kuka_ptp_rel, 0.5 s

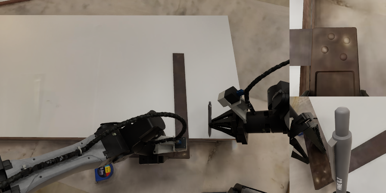R joints -19 81 57 -81 -56 -80, 218 -238 165, 13 83 -54, 83 -39 -39, 8. L joints -62 103 67 -22 17 27, 164 -101 81, -2 -60 -80, -100 6 -2, 50. Camera 53 -41 792, 38 0 -92, -3 -100 -1

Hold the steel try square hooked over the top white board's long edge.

R: PTP_REL {A1 -3.87, A2 -4.87, A3 -11.39, A4 14.28, A5 -11.92, A6 7.30}
R: GRIP(0.0)
L: PTP_REL {A1 0.18, A2 0.01, A3 -0.04, A4 0.03, A5 0.09, A6 0.08}
L: GRIP(8.4)
